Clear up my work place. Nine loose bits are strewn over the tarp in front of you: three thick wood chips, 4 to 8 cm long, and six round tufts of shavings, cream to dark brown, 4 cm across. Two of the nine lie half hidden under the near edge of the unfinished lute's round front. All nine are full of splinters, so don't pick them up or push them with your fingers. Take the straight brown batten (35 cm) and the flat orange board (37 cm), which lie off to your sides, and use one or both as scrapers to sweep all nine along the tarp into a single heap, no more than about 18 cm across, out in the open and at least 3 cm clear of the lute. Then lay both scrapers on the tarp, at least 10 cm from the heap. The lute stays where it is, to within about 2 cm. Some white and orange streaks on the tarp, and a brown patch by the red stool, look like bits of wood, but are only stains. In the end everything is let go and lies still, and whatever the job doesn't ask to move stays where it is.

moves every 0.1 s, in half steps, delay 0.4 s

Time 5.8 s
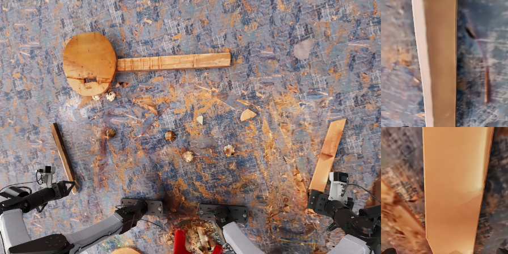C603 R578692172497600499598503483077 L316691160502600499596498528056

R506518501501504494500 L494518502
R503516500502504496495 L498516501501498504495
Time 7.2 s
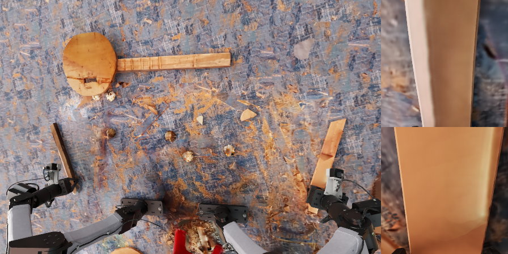C603 R579697173500600500598500481060 L315697160499600500596501528040

R500500500500500500495 L501500502500500500495
R498500501500500500495 L501500502500500500495
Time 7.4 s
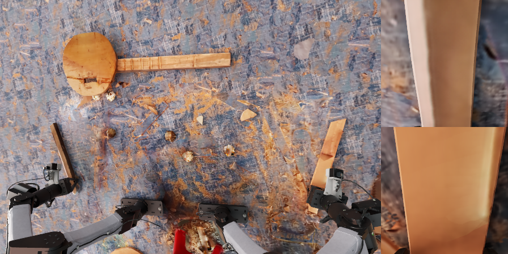C603 R579697173500600500598500481056 L315697160499600500596501529036

R498500501500500500495 L500500500500500500495
R498500501500500500495 L500500500500500500495
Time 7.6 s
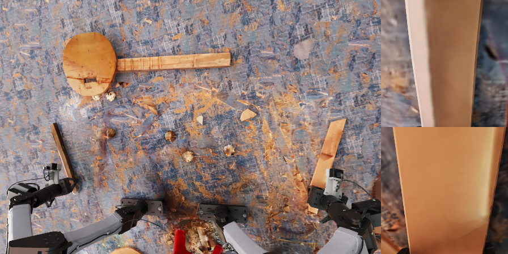C603 R579697173500600500598500481053 L315697160499600500596501529033

R498500501500500500495 L502500499500500500495
R498500501500500500495 L503500500500500500495
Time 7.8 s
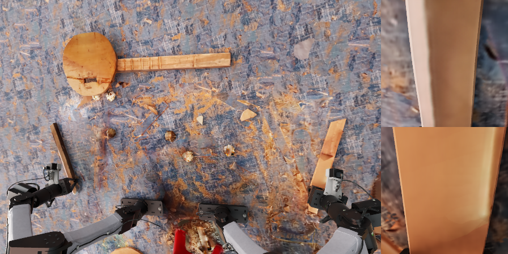C603 R579697173500600500598500481050 L315697160499600500596501529029

R482476516503500493508 L499490526499520496495
R464454528505500487500 L496480550497538492508
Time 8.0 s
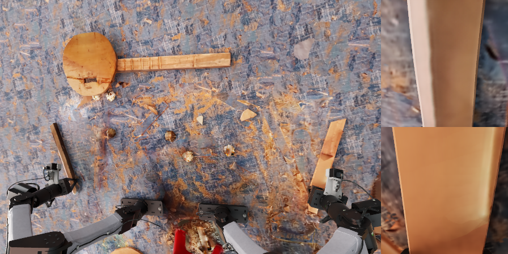C603 R579697173500600500598500481050 L315697160499600500596501529028

R429456539506500488500 L484480583497556492500
R407458549506496488500 L477482612497570492500
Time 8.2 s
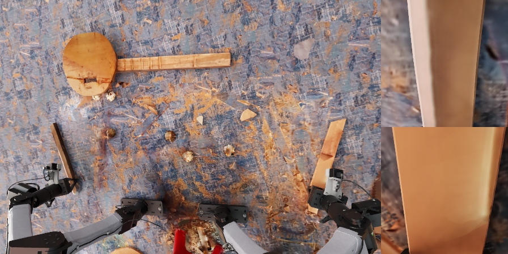C603 R579697173500600500598500480050 L315697160499600500596501529028

R399466555508496487500 L483488628497576492500
R393474553507496490500 L487492630497576492500
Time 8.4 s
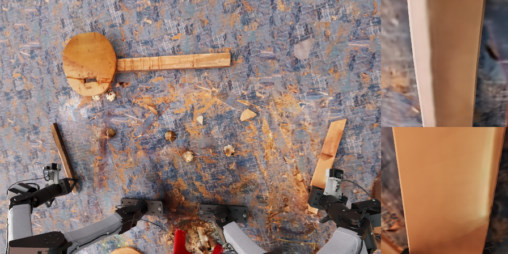C603 R577697173501600500598499479050 L314697161500600499596500527028

R384480551507496490500 L500490633498574494500
R379484550507494493500 L507492640499572496500
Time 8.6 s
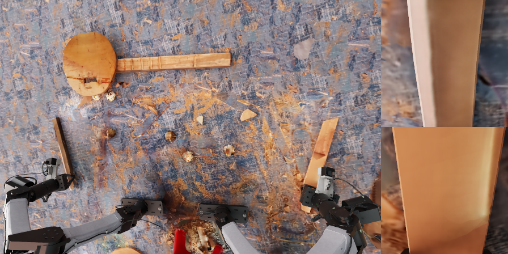C603 R568696175500600499598500481050 L311696171500600499599500511028

R375488545505492494500 L522474640505562504500
R374490541506490495500 L535458638510554510500
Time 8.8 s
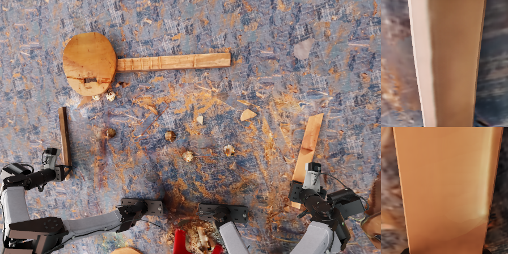C603 R557696179500600499599499484050 L308696182500600498600500493028

R381490534505486496500 L563460612511538509500
R387488527506484498500 L577466593513528511500
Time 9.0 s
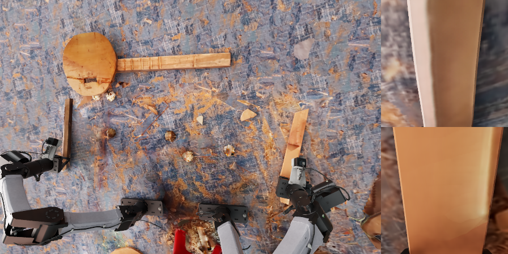C603 R546696182500600499599500487050 L307696193498600498597501476028

R400486525506480498500 L601472555513512508500
R404490517504476499500 L624468529515500507500
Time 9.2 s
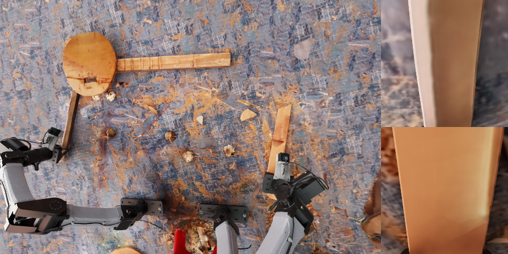C603 R534696185500600499600500492050 L309695205496600500593504463027

R417490515503472498500 L642470506514490502500
R428490513504470499500 L646474494516482501500
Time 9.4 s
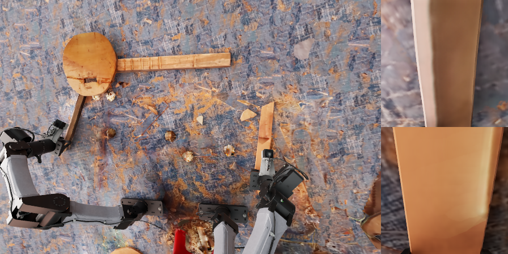C603 R524697187500600499600500499050 L315695212495600500589505455028

R442486515504468499500 L639474481516474501500
R449486515504466499500 L639480471514468499500
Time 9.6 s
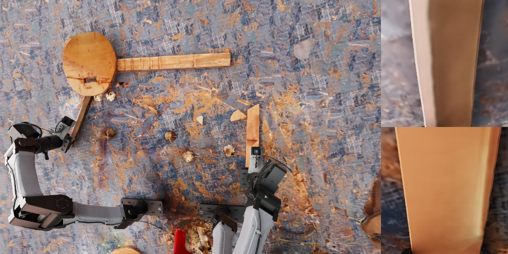C603 R516697189501600499600499506050 L325695213494600500588505453028

R456486517504464499500 L640480466513462498500
R460486516504460499500 L640482461514458495500
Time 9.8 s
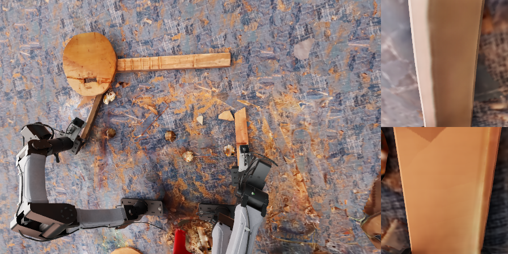C603 R508697190501600499599499517049 L341695209494600500590505456028

R467486519504456499500 L644486451510450493500
R469486522504452499500 L645488445507446493500
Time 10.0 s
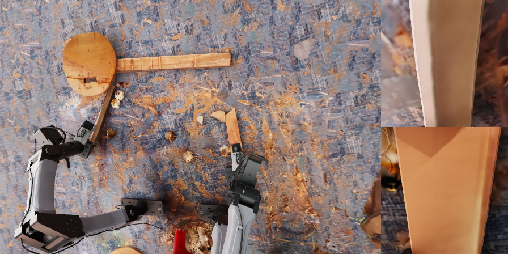C603 R505697191501600499597499523049 L350695206494600499592505461028

R473486524504448499500 L646490442506440491500
R474486529504444499500 L644490441505434489500
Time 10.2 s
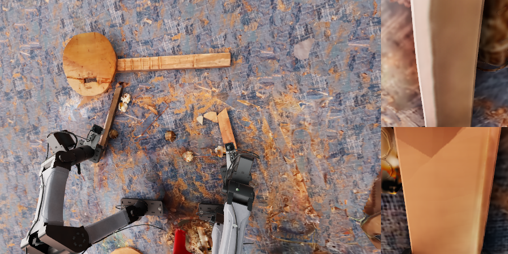C603 R501697192501600499594499533049 L365695200494600499595505471028

R477484534504440499500 L644492441503428490500
R478486538504436499500 L647496437499424488500
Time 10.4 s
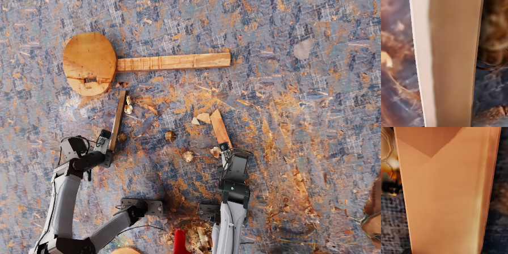C603 R499697192501600499592499540049 L373696196495600499598505478028

R480486541504434499500 L645496448499424488500
R480486541504434499500 L638494460501424487500
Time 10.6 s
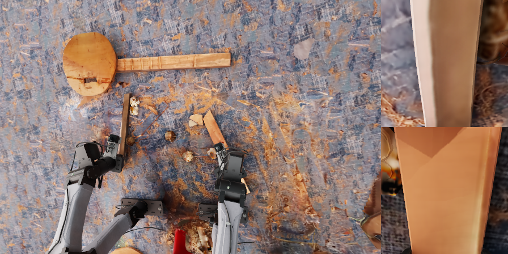C603 R498697192502600499587499549049 L384695192495600500599505490028

R484486539504438499500 L627492471499434488500
R486484535506442501500 L614490477499442488500
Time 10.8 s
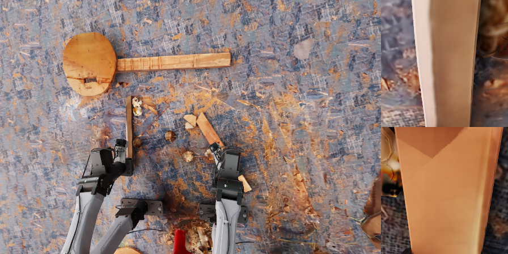C603 R496697194502600498580499560049 L396695188495600502600505503028

R494484522506460501500 L576488490499462491500
R501484509506472501500 L542488504498482494500
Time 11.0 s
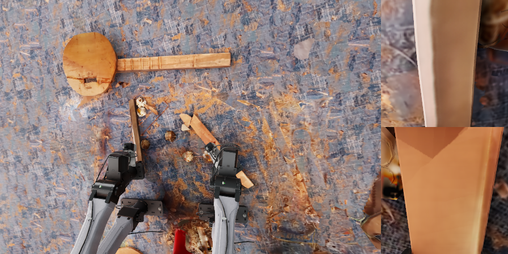C603 R495697196502600498571500570049 L408696185497600502599503517028

R506484495504492499500 L499488523499510496500
R512484486504508499500 L472488537500532497500
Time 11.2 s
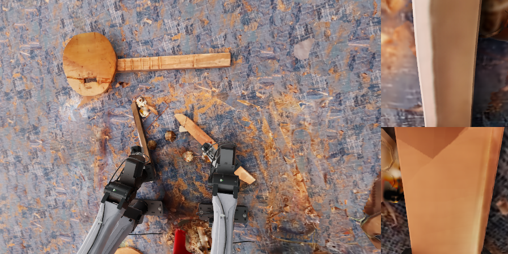C603 R494697197502600498562500578049 L417696183499600502596501528028

R517486468504526499500 L435490554502552496500
R521486458503540500500 L405490566504568499500
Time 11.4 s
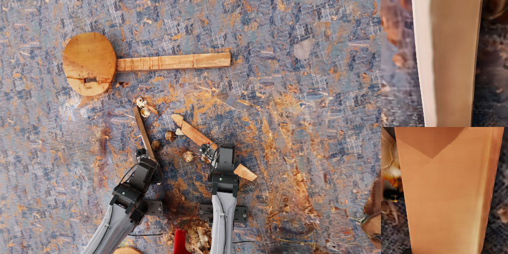C603 R494697197502600498557500582049 L421696182499600501594501533028

R516486454503548500500 L384490568505574504500
R512488455501552502500 L377492569505578506500
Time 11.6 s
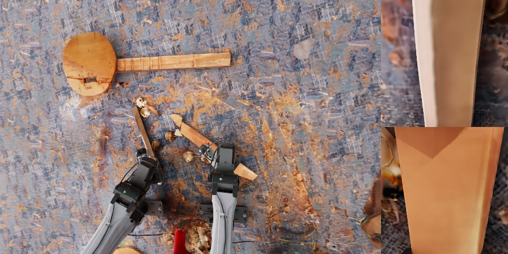C603 R495697196502600498558500581049 L418696183501600498596500529028

R500488456500550500500 L379492568505578506500
R493488456498550501500 L379492568502578506500
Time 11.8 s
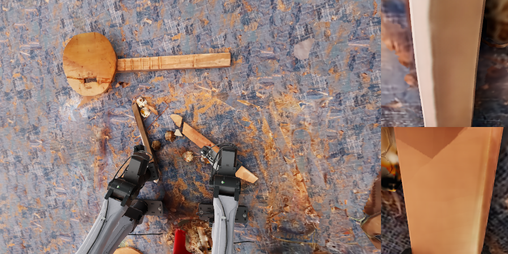C603 R497697193502600499566499575049 L411696187502600497598498520027

R487490458498552501500 L381490571504578505500
R484490460498554501500 L385488573504576505500
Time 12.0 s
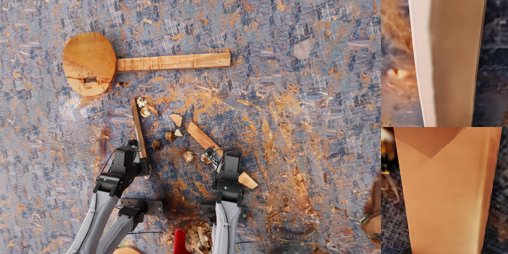C603 R498697190502600499573499569049 L404696191503600496599498511027

R479490464498558501500 L392488573504574505500
R474490467498558504500 L397488572502574503500
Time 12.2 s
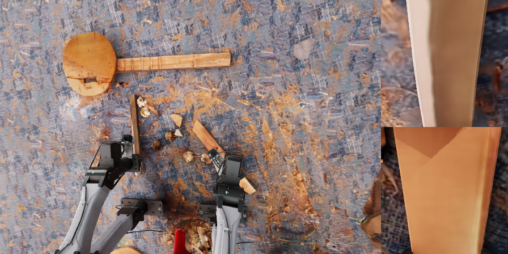C603 R498697188502600499581499559049 L394696195502600495600498497027

R466490470498560504500 L405488570501572502500
R460490475498560504500 L410488570503570500500
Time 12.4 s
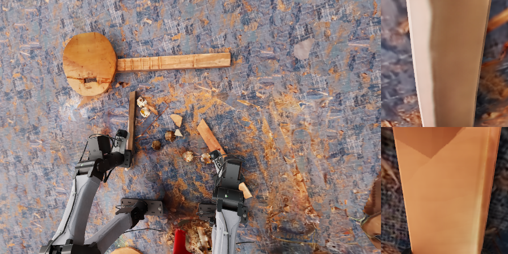C603 R497697185503600499588498548049 L385697200502600494598497483027

R444488484501562504500 L423488565503570500500
R436488489502566506500 L436488561501570502500
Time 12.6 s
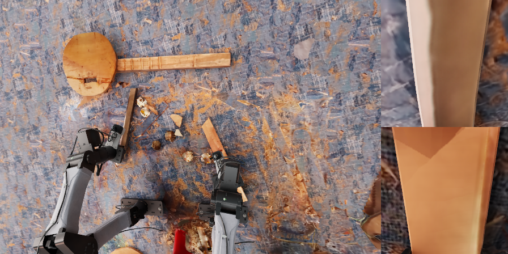C603 R496697183503600498593498536049 L377697205500600495595498468028

R420488491501570509500 L458480555505570504500
R407488491501572512500 L477472551506572505500
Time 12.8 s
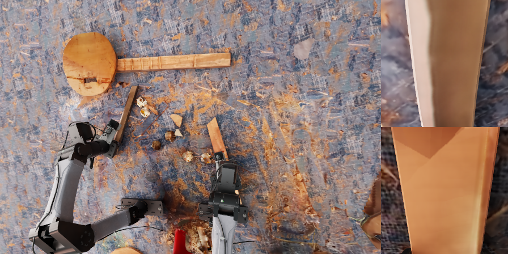C603 R494697182503600498597498523049 L370697211499600495589498455027

R385488484498572511500 L497470537509568506500
R368488477495572513500 L509470530510564507500
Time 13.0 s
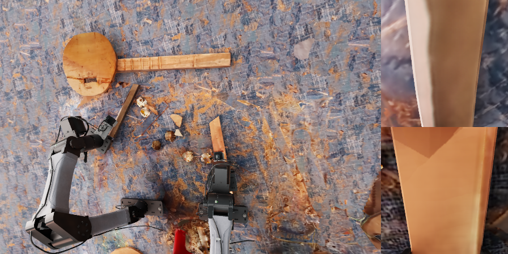C603 R489697182503600499599497511049 L364697217498600497582500443028

R357490470489564513500 L530476511509556506500
R356492461487558512500 L549478497509552506500
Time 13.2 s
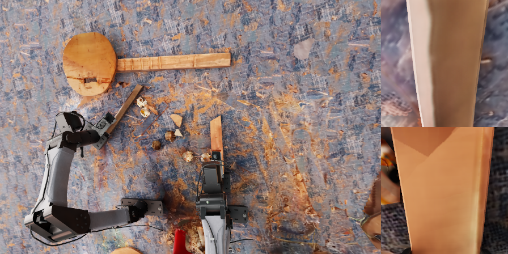C603 R483696183502600502600498498050 L362696220497600498573501431027

R361492454485550511500 L567476477508548504500
R362488459489540508500 L578476464507544503500
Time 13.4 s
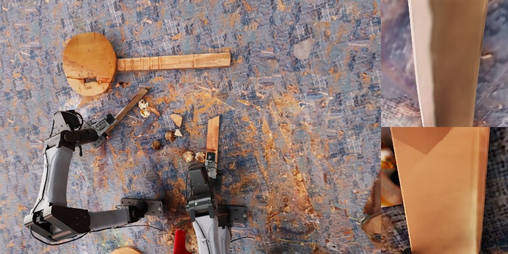C603 R473696182501600504599500487050 L362695221496600499563502423027

R383484474493528507500 L569480463504534502500
R402480484495518506500 L558480464503526500500
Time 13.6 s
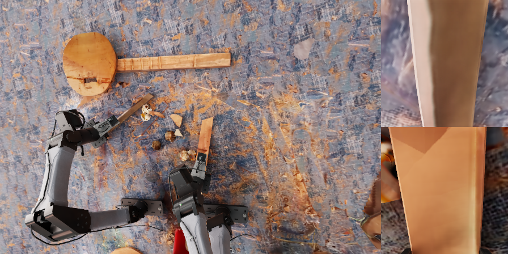C603 R460697179500600501597500474050 L366696220495600500552503415027

R447488489495512504500 L534492475499518498500
R479494491496504501500 L517498486498512497500
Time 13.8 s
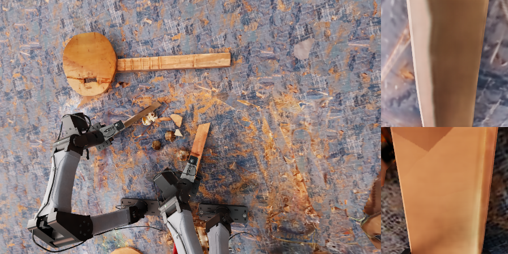C603 R450697175500600498595499468049 L372696216494600500544503410027

R494494492 L508498494498508497500
R494494495 L508498494498508497500
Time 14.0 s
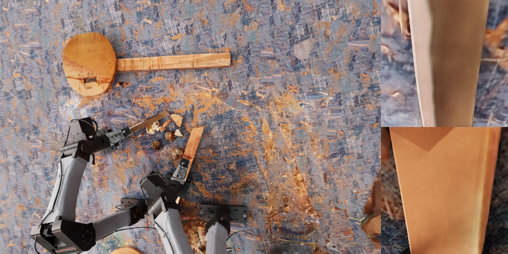C603 R444697174499600497594499465049 L376696213494600500540502408027

R494494495 L508498494498508497500
R494494495 L508498494498508497500
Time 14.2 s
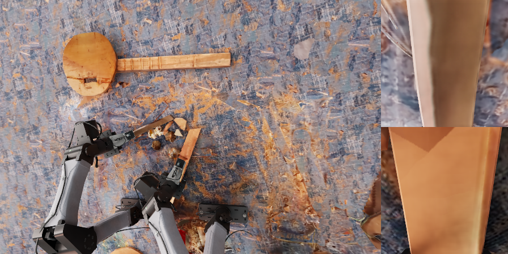C603 R442697174499600497593499463049 L377696212494600499539502408027

R494492495 L508498494498508497500
R494494495 L508498494498508497500
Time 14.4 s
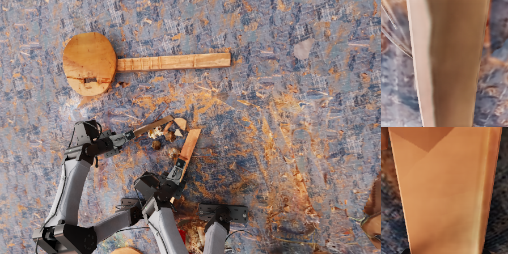C603 R442697174500600497593499463049 L377696212494600499539502408027

R494494495 L508498494498508497500
R494494495 L508498494499506498500
R496494495 L506498495
R498494497 L506498495
R499494498 L506498495
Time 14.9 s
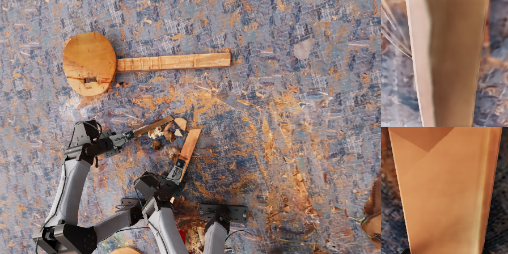C603 R442697174500600496593499463049 L377696212494600499537501407027

R500496500 L506498495
L505498496
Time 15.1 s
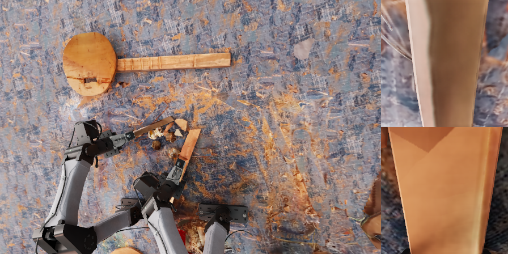C603 R442697173499600496593499463049 L377696212494600499537501407027

L505498496
hold
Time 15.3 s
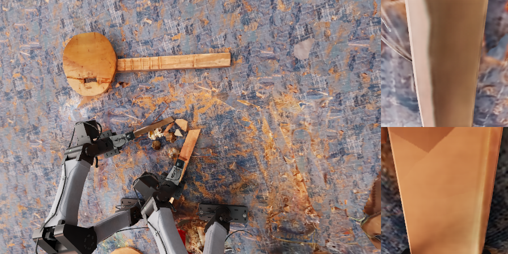C603 R442697173499600495593499463049 L377696212494600499536501407027

hold
hold
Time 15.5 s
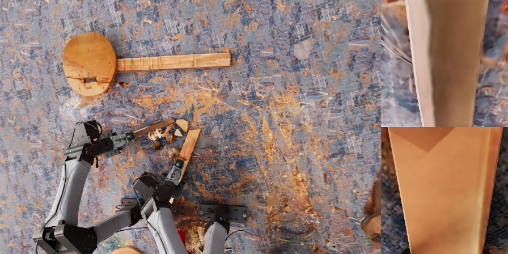C603 R441697173499600495593499463049 L378696212494600499535501406027

hold
hold
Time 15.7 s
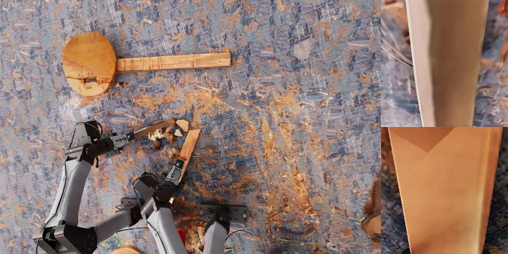C603 R441697173499600495593499463049 L378696212495600499535501406027

R536490502500482500500 L482488486500484500500
R568484503499464498500 L465480471500472500500
R586486527500450500500 L448478466504462502500
R589494549500442500500 L436480470508454504500
R586508571499436498500 L443486472510454507500
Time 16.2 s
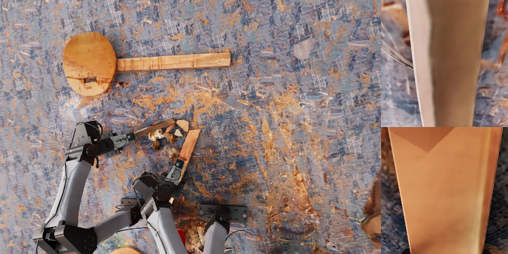C603 R442697173500600495593498464049 L378696211495600499535501406027

R581514585499432496500 L453490472510456507500
R572516601496430495500 L467494467511460509500
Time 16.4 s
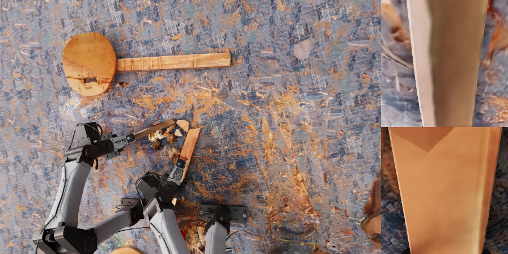C603 R447694175498600495596500472049 L377696207497600496541498409027

R561514619496430495500 L474494467511462509500
R554512626500430497500 L481494467513464511500
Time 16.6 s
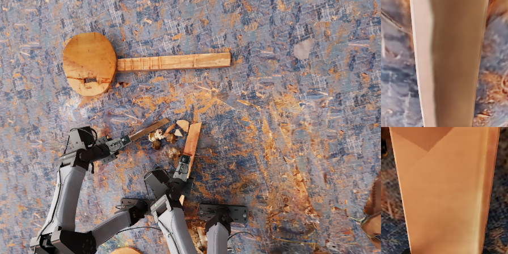C603 R454694181498600495598501482049 L373695203497600496551498414027

R553512622500430497500 L483496470513466511500
R549510605500432497500 L489498468510468510500
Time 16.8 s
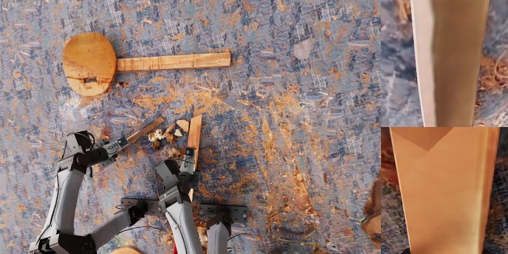C603 R461695190500600492600500497049 L373695197498600494559496419027

R545510593500434497500 L494498467508470511500
R538502564505434496500 L499496468507472510500
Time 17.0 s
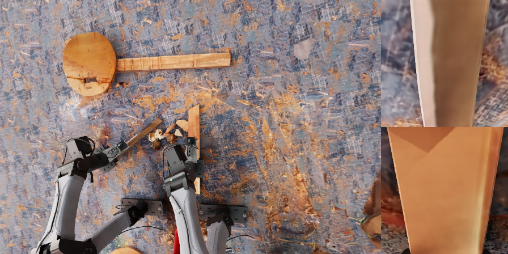C603 R463695198500600492600501507049 L373696193499600494563496423027

R534496540509436496500 L501496467507472510500
R524498510509434496500 L505496467507472510500
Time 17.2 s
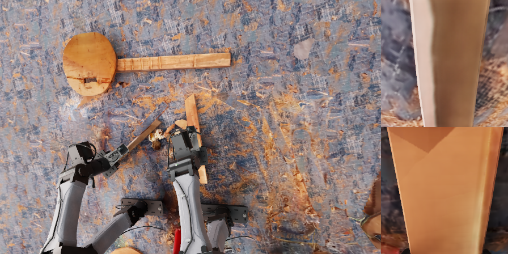C603 R466696208500600493598502521049 L375696188499600493568495427027

R518498497509434496500 L508496463504474509500
R517500473509438496500 L510496463504474509500
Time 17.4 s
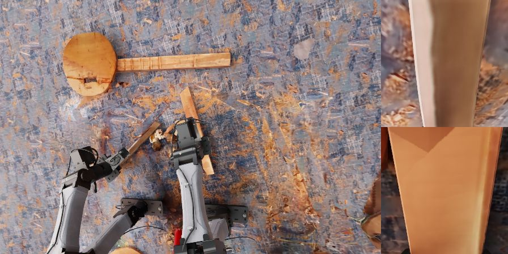C603 R468696215500600494594502535049 L377696183500600493572495430027

R517500456509442496500 L512496462503476508500
R519502452506454495500 L507496473503480508500
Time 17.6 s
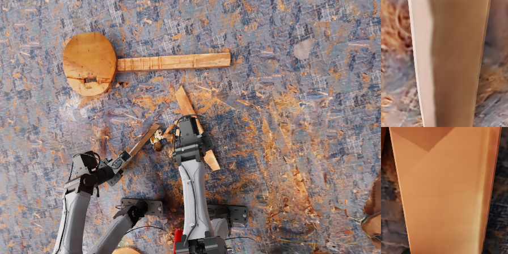C603 R470696215501600495588502548049 L379696179499600493575496434027

R513502456505464496500 L502496482503484508500
R509506479503478498500 L490496497503490508500
